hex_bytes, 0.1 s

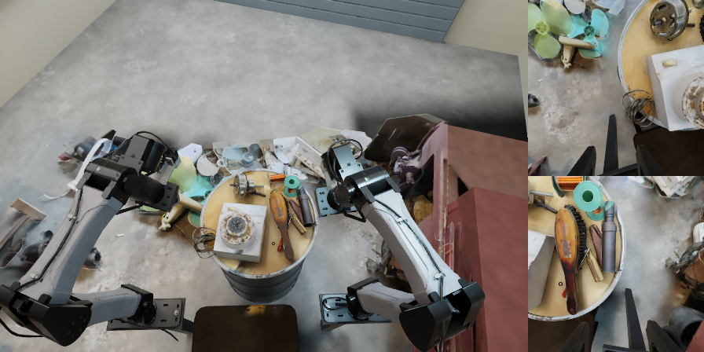R 161 726 348, -9 95 30, 99 5 16, 51. L -259 693 352, 11 95 30, 95 -2 -30, 37. Camera 925, -1 86 52, 100 2 0

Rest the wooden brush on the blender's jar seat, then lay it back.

7BE77F85F80E7E67EC74A80788E8547E37CE8539B7
